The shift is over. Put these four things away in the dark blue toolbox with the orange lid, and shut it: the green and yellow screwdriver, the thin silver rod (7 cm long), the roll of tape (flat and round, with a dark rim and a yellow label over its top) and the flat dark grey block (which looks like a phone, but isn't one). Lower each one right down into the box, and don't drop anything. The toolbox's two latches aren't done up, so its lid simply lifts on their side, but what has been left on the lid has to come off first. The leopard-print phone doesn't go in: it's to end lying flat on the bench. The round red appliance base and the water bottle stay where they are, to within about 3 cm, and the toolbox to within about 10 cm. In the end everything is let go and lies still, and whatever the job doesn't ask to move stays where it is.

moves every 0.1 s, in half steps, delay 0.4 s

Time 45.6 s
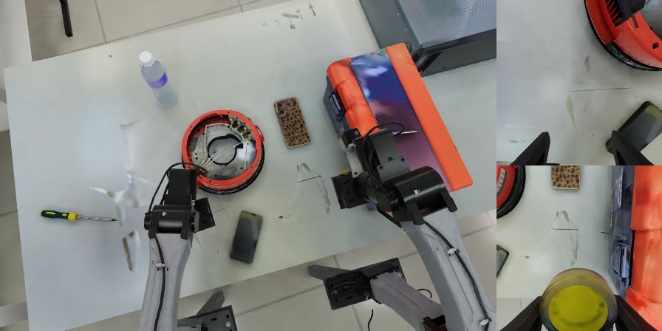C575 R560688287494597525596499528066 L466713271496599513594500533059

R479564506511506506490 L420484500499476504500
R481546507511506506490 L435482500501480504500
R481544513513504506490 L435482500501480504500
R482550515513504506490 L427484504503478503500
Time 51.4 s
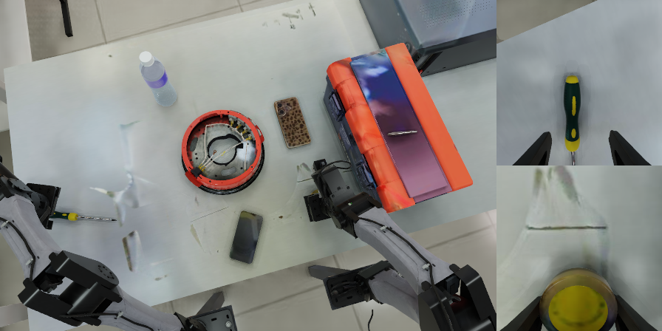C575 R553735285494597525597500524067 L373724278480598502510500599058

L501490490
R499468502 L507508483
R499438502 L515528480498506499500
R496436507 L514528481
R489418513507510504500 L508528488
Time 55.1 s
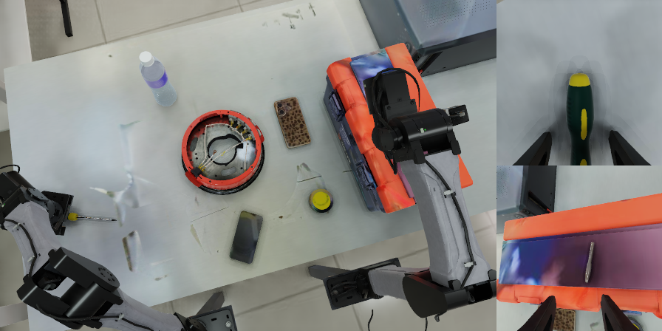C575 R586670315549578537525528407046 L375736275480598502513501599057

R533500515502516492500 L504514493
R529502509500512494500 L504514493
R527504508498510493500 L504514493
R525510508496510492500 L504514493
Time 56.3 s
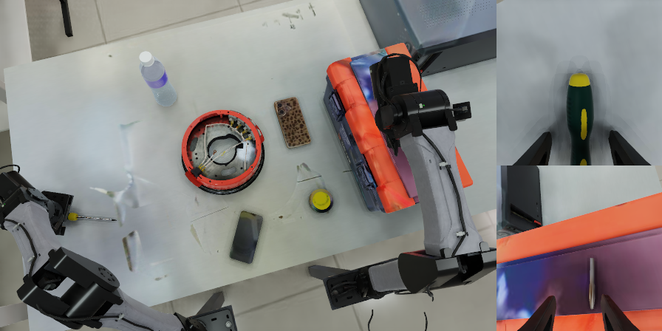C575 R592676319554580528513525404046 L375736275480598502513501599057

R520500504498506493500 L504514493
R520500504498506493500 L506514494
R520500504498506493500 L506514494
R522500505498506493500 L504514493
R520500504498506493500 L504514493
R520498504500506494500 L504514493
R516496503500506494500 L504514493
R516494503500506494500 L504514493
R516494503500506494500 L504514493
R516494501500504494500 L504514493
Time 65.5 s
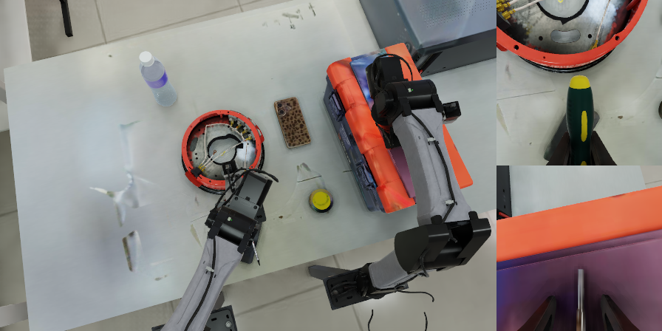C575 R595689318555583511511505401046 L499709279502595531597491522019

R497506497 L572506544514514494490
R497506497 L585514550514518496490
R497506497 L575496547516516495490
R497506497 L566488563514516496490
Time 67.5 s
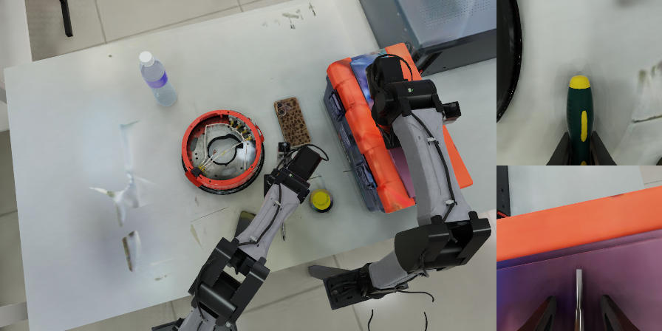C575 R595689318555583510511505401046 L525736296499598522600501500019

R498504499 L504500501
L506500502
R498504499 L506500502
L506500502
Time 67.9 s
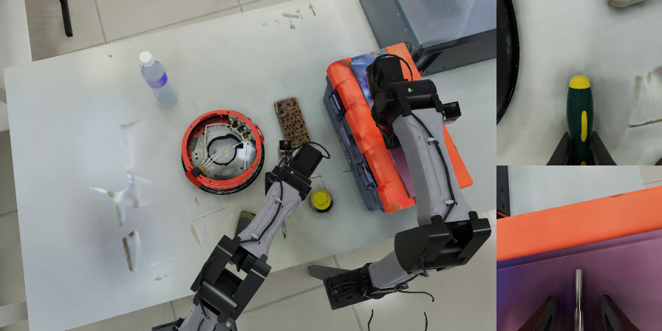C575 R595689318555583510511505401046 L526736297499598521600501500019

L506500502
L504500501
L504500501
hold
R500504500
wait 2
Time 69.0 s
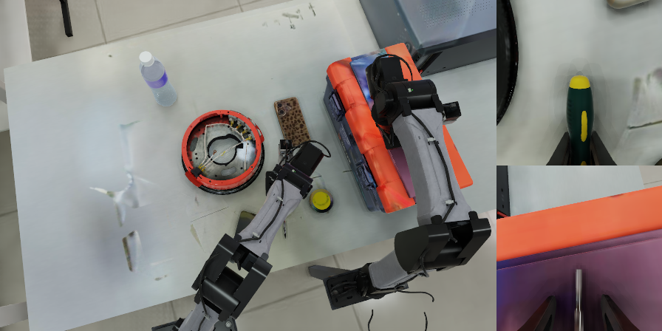C575 R595689318555583510511505401046 L526736297499598520600502500019

R496498511506500502492 L503500497
R496498511506500502492 L503500497
R496498511 L503470497
R496498511 L503440497
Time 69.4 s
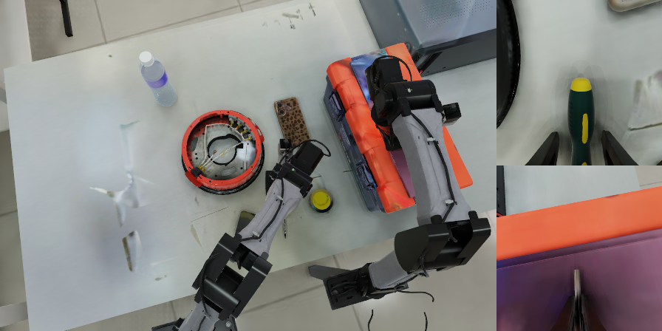C575 R595689316555583508511502401008 L526736298498598520600502500043

R496498511 L503440497
R497498510 L498420493503498499500
R497498510 L490408480
R497498510 L485386474504494499500
R499482510512500502492 L471378466509490497513
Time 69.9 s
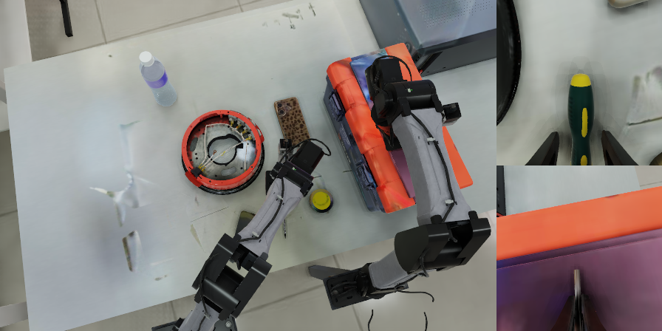C575 R595689316555583508511502401008 L526734297498598519600502500043

R498466512519500500492 L455378456513486494513
R498450512525500500493 L440394445512484495507
R498450512525500500493 L446428451507486498500
R489432509530492499493 L437452455504486499512
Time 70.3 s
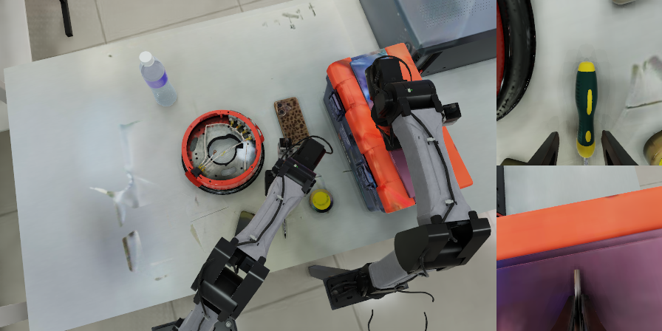C575 R595689316555583508511502401008 L524728295496599515600504500046

R479412506534482500493 L430462457504486501512
R469394505538474499493 L415458452506484500506
R482398505535478494493 L437450467511486497500
R472404502533476494493 L437450467511488497512
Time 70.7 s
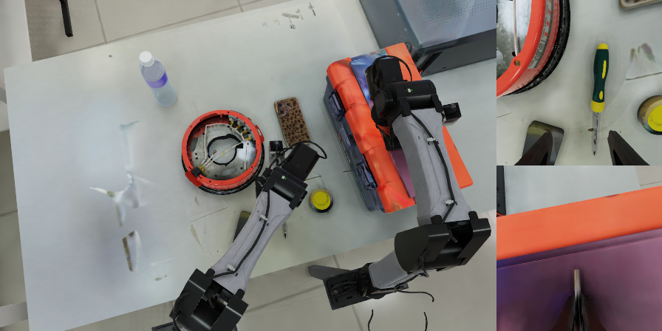C575 R595689316555583508511503401008 L518716289498598518600501505058

R460412500530472493493 L432458464511488499512
R442412496529466495493 L418464455508488501506
R459416495529474495493 L434464464508490501500
R461426492527476496493 L435464467510492501511
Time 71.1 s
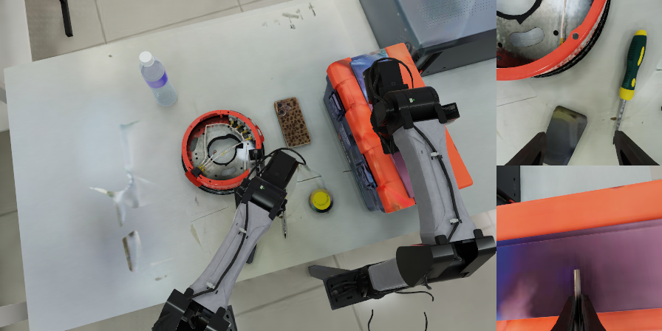C575 R589683315549585518520509402008 L507714283496598517599502511070

R455438490525474495493 L431468461510494501511
R437446488520468496493 L417470452508492502506
R453450489520476496493 L434468464508494501500
R459462491518476495493 L436468465508496501500
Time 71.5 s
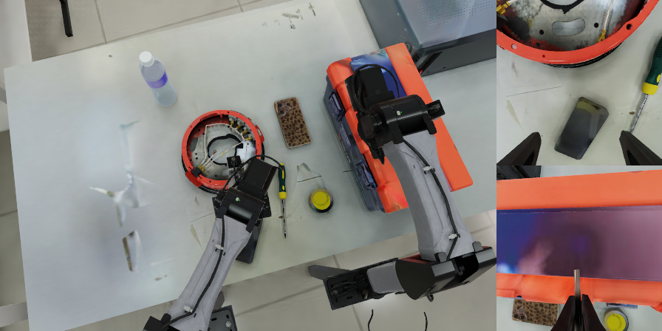C575 R579680314544585527533513407008 L497711279495598518598501519081

R457474490516476497493 L434476458508496502500
R442482490516470497493 L422476448506494502500
R456470501521476500493 L440476458506496500500
R460480508523476501493 L441476460506498500500
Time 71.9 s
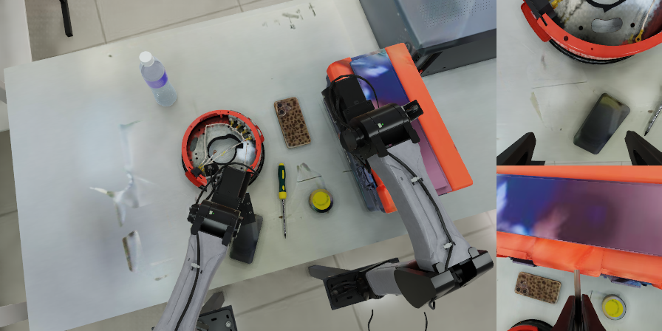C575 R568680312539586533546513412008 L486708274494598519597501525089

R458490512523474501493 L438480457504498501500
R446504510521468500493 L427480447504496501500
R457488518523474501493 L444480457
R466494523525474502493 L447482456506500500500
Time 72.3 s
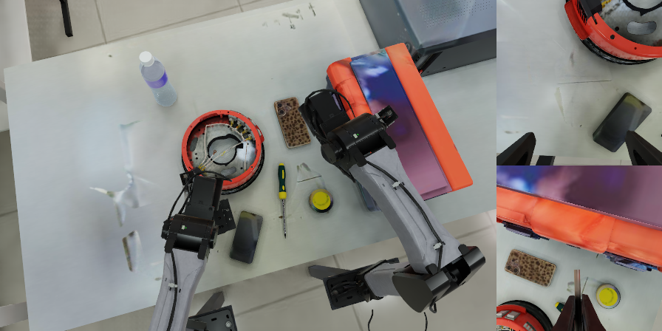C575 R559685309535588533557508418008 L475706270492598520595502531089

R472506529527472502493 L444484457504500499500
R469526524523466499493 L430484450504498499500
R472502529527472502493 L450484459
R471496537532470506493 L454486460504504501500
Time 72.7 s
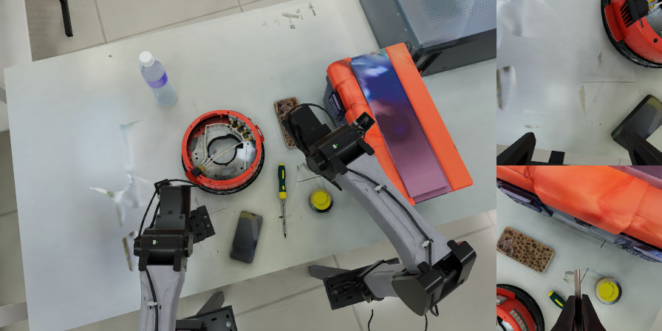C575 R552693306531589533567504426008 L463704265490597520593502536089

R475502540534468507493 L452486460504502501500
R476520536530464503493 L435484454506498500500
R475500540530472505493 L455484463506500500500
R470500547534470507493 L462482467508506501500
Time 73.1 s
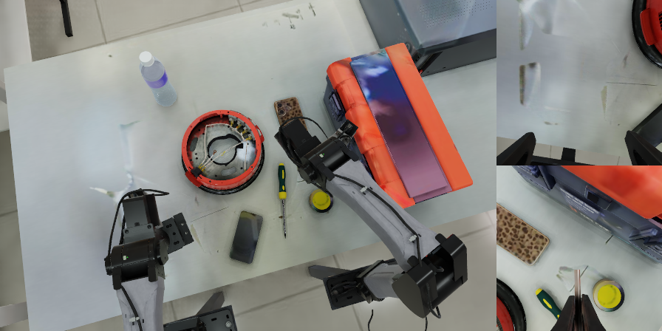C575 R549705305529590533576499436008 L452703260489597520591502541089

R472506550536468507493 L462482469508508502500
R476522543532464504493 L450478467508504502500
R475518547535464503493 L456476473510506503500
R471506558538466506493 L471476485510510503500
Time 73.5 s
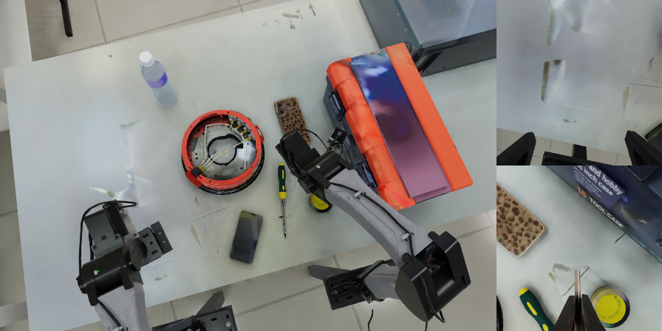C575 R548716303524591535584498447008 L441702255489598518589502546089

R472498560538470506493 L478474495510512503500
R472480560536480507493 L489476501510510503500
R477478560534486505493 L496478505510508503500
R480480557532492504493 L504478508510506503500
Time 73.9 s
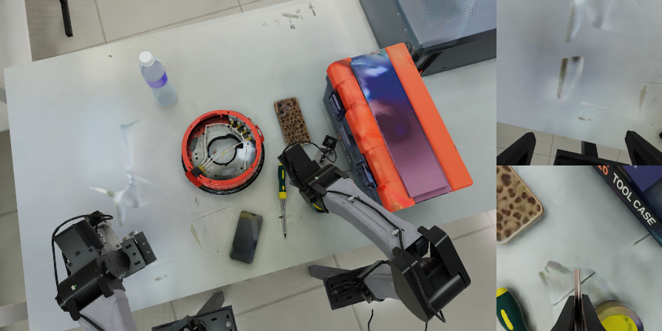C575 R548728301519591537592497460008 L432702249489598518587501548089

R487488548529494503493 L504478508507504504500
R490486545527496502493 L505478506507504504500
R489480543525496502493 L503478505507504504500
R492486537521498500493 L503478505509502505500
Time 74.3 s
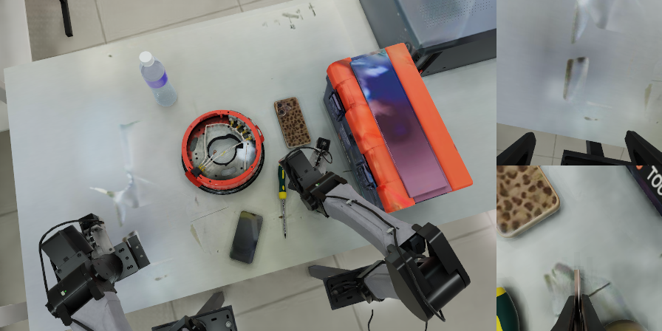C575 R546733303513589543595500470008 L430702248490598519589500546089

R496492532519498500493 L503478505509502505500
R497496529517498499493 L503478505509502505500
R499500523513498498493 L503478505509502505500
R501498517511498497493 L503478505509502505500
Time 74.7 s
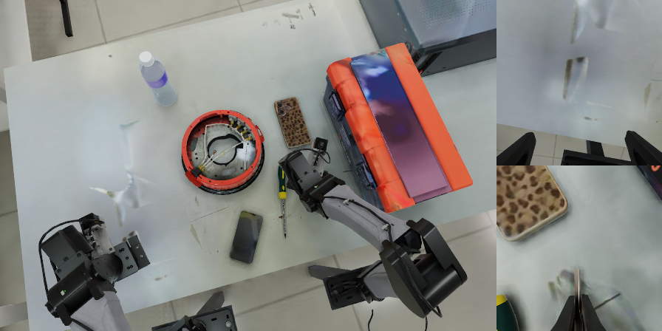C575 R545735305511588547596502472008 L430702248490598518589500546089

R504496514509498497493 L503478505509502505500
R505496510508498496493 L503478505509502505500
R505496510508500496493 L503478505509502505500
R505496510508500496493 L503480505509502505500
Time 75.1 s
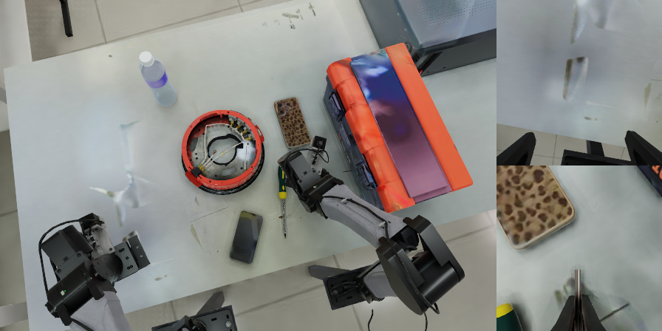C575 R544736308510586550596505473008 L430702248490598518589500545089

R505496510508500496493 L501482504507502504500
R505496510508500496493 L501486503506502502500
R505496510508500496493 L501492503
R505496510508500496493 L502494501
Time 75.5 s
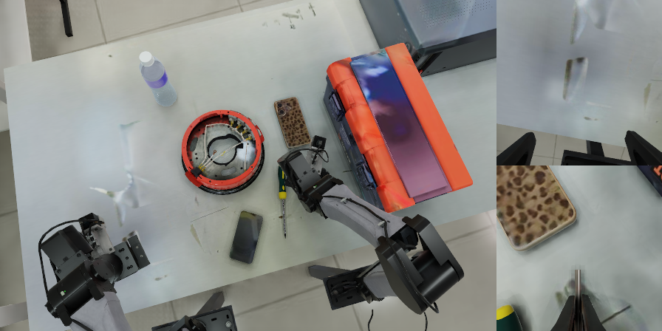C575 R544736308510586551596505473008 L430701248490598519589500545089

R505496510508500496493 L502494501
R505496510508500496493 L502494501
R505496510508500496493 L502494501
R505496510508500496493 L502494501
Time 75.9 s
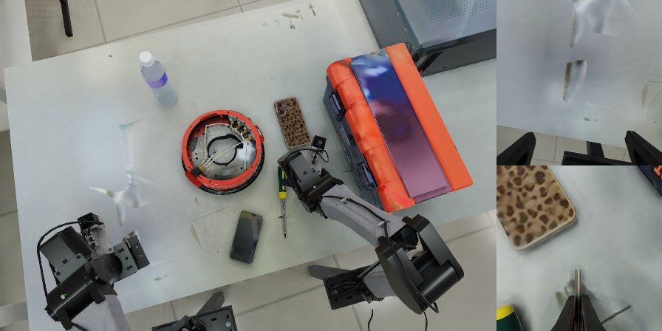C575 R544736308510586551596505473008 L430700248489597521589500545089

R505496510508500496493 L502494501
R505496510508500496493 L502494501
R505496510508500496493 L502494501
R505496510508500496493 L500496500
R505496510508500496493 L499496502
R505496510508500496493
R505496510508500496493
R505496510508500496493
R505496510508500496493
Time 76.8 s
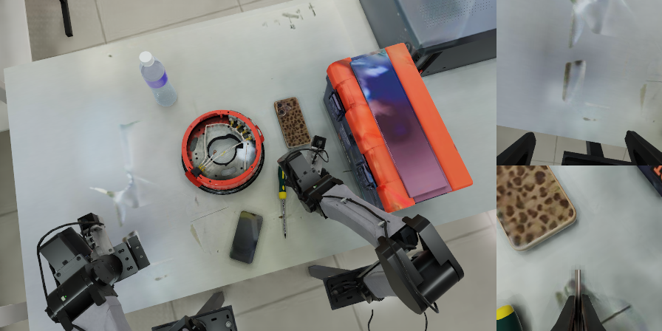C575 R544736308510586551596505473008 L430699248489597522590500544089

R505496510508500496493
R505496510508500496525
R505496510508500496525
R508496509508500496518
R511496506506500494500
R511496506506500494500
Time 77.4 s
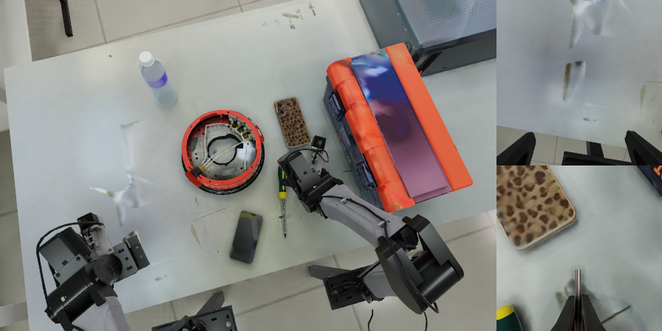C575 R543736308510586551596505473011 L430699249489597522590500544089

R511496506506500494500
R511468506506500494500
R511440506506500494500
R511424506510492482500
R509408511517484472500
R504396528528478465500
R499386542537474462500
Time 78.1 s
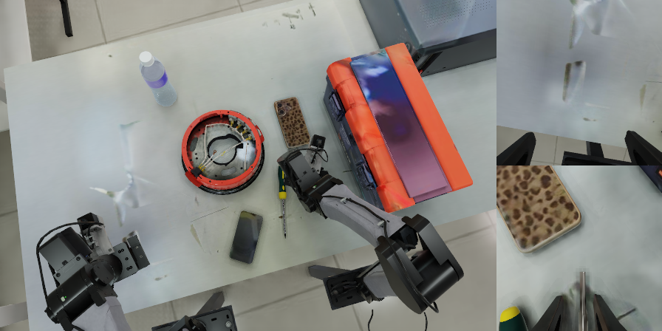C575 R543735308509585551596506473032 L430699249489597522590500544089

R503384551541474456506
R506382554542474455506
R507380557540474452508
R507378557540474452505
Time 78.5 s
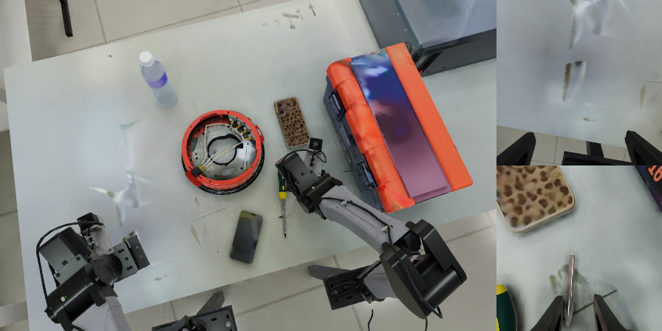C575 R544733304515587547598493482032 L430699249489597522590500544089

R510378556540476452508
R510380554539476450506
R512378554539478450509
R512376554539480450506
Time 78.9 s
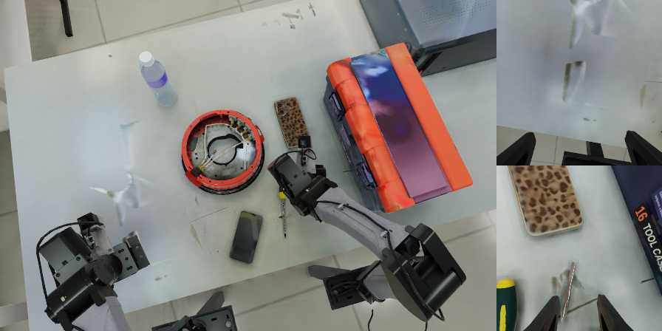C575 R545727307523580555597474497040 L430699249489597522590500544089

R513376552537480449508
R513376552537482449506
R511374552537482449509
R508372553539484451506
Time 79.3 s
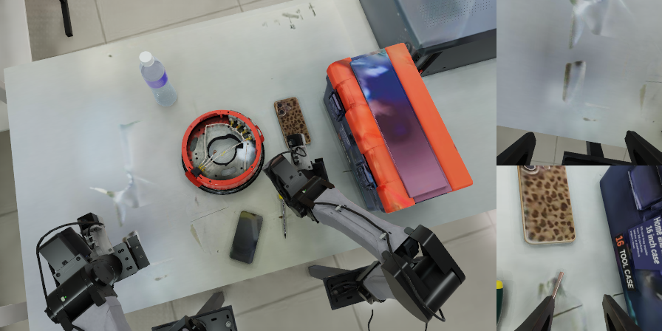C575 R547721310532571562588453509051 L430699249489597522590500544089

R508370553540486452508
R509370551540488452505
R516374549539490451508
R524378543537492451506
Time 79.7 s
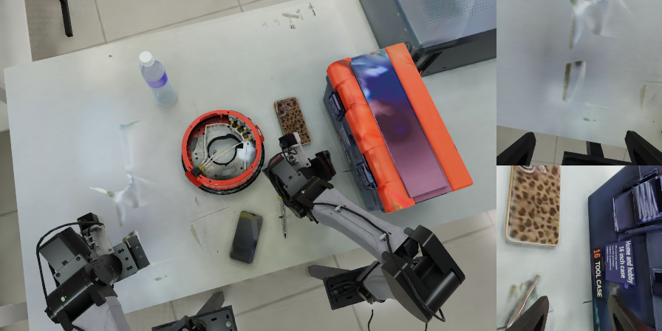C575 R550716312540561568570432520062 L430699249489597522590500544089

R534386538535496450509
R541388536537498451506
R545388535537502455500
R542388532537504462500
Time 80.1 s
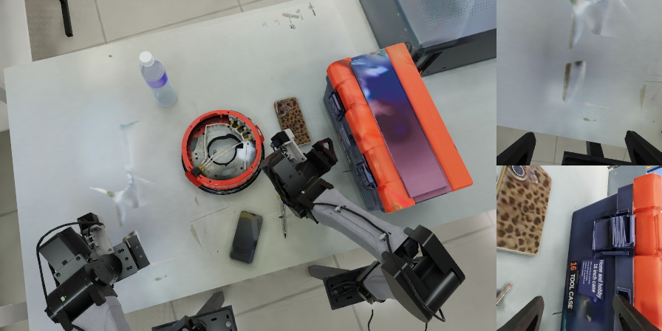C575 R550710317544549575548416526072 L430699249489597522590500544089

R531386527539508477500
R529388522539510483500
R530396518538512487500
R530404512536514493500
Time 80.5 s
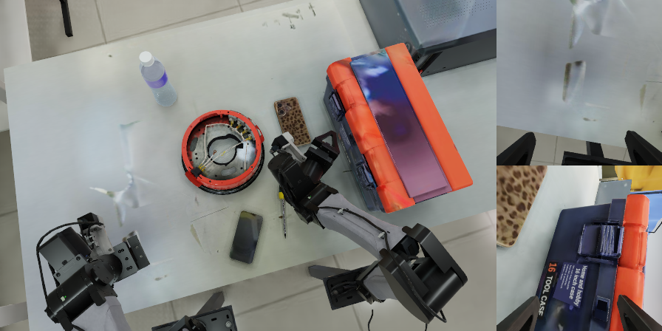C575 R555709320547536580520407530079 L430699249489597522590500544089

R532410510534516498500
R533414508532518504500
R537422508531518508500
R534426505530518510500
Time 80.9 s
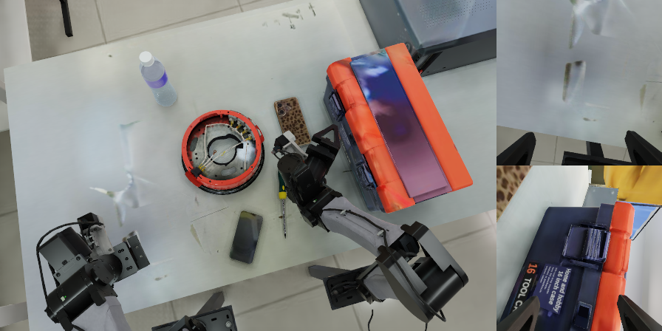C575 R557705323548527584505404528079 L430699249489597522590500544089

R529428503528516511500
R521428500528514511500
R519430500528514511500
R519430500530514512500
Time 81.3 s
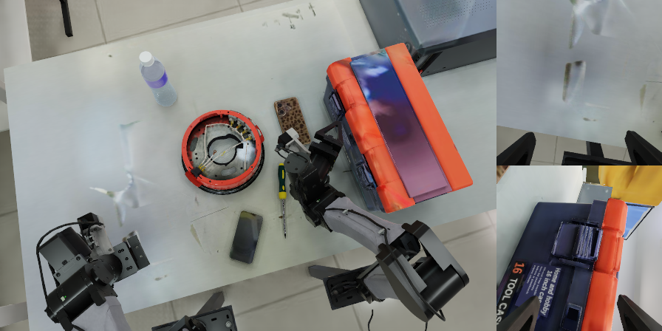C575 R559703324549523584501403526079 L430699249489597522590500544089

R519430500529514514500
R518430502529514514500
R518430502529514514500
R518430502529514514500
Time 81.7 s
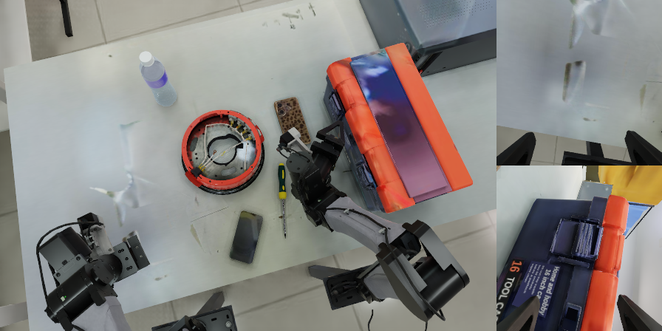C575 R560703324550523584500403526079 L430699249489597522590500544089

R516430501527514513500
R517430499527514513500
R517430499527514513500
R517430499527514513500
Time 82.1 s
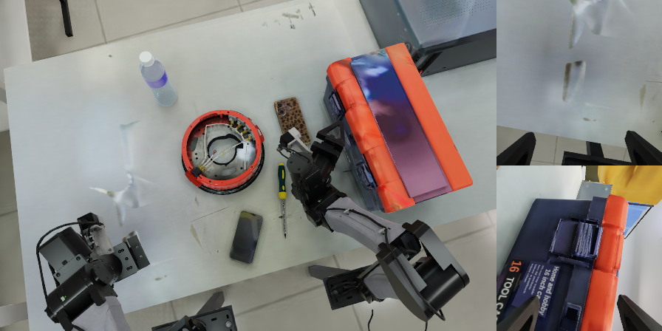C575 R560703324550522584500403525079 L430699249489597522590500544089

R517430499527514513500
R500500500500500500500
R500500500
hold
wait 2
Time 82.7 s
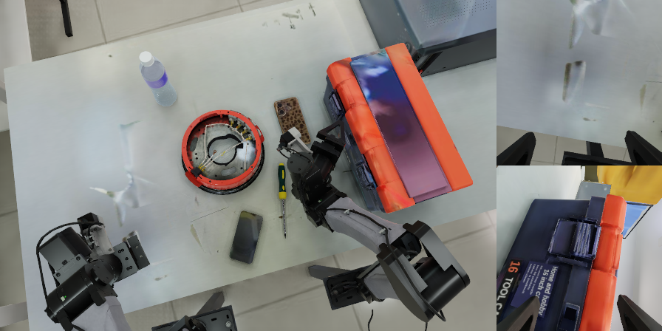C575 R560702324549522584501403525079 L430699249489597522590500544089

hold
hold
hold
hold
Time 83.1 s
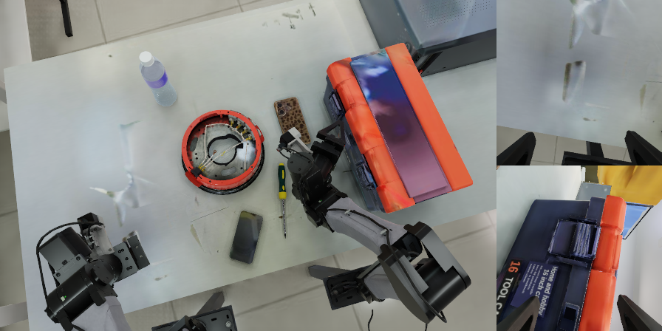C575 R560702324549522584501403525079 L430699249489597522590500544089

R500498500
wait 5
R505484504508504502500
R511470506513506506500
R516458509518510508500
R519444512524512510500
R517442512524512510500
R513442511524510512500
R508448509520506510500
R503452509518504510500
R501454509518504510500
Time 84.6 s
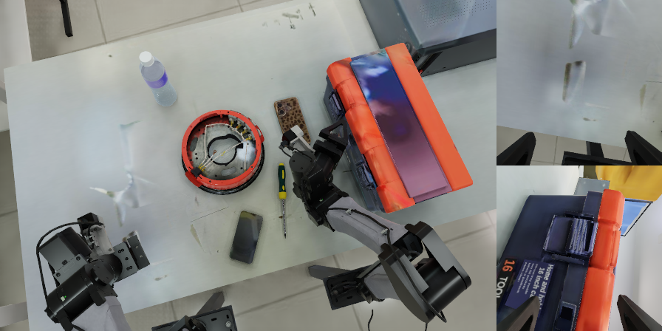C575 R562701325551520583502403523079 L430699249489597522590500544089

R501454509518504510500
R502456507516504509500
R502456507516504509500
R502458507516504509500
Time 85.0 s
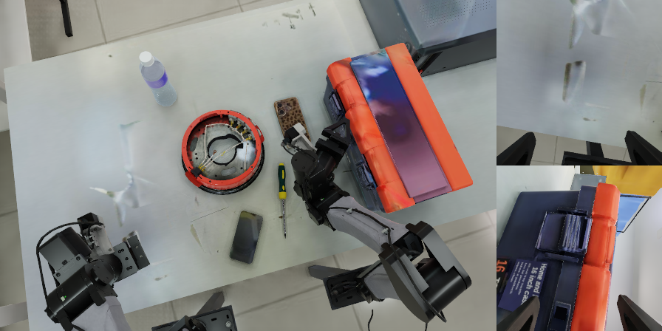C575 R563700325553519583503402521079 L430699249489597522590500544089

R502458507516502509500
R502460507516502509500
R502460507516502509500
R502460507514502509500
R502462507514502509500
R502462507515502507500
